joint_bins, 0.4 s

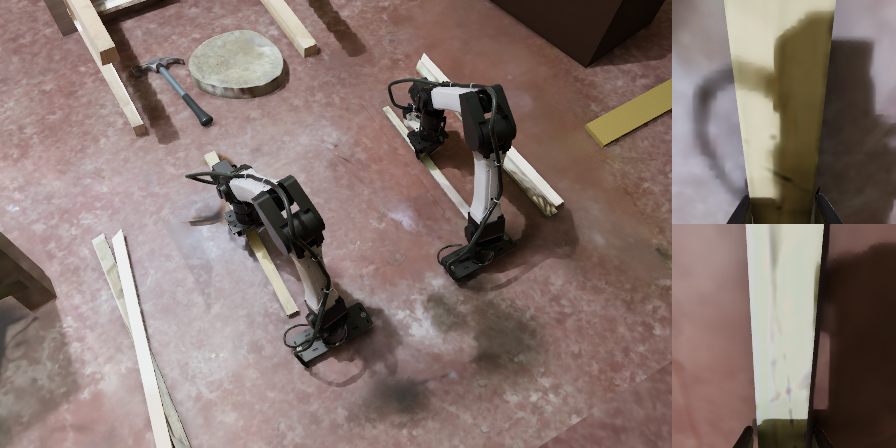R joints -10 113 72 -50 1 -8, 344 -277 18, 0 -1 -100, -2 -100 1, 30. L joints 9 109 71 -50 1 10, 343 275 35, 5 0 -100, -1 -100 0, 33. Camera -378 419 1292, 44 -24 -87, -49 -87 0

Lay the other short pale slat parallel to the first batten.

128 127 128 129 129 128 142 127 127 127 129 127 127 0
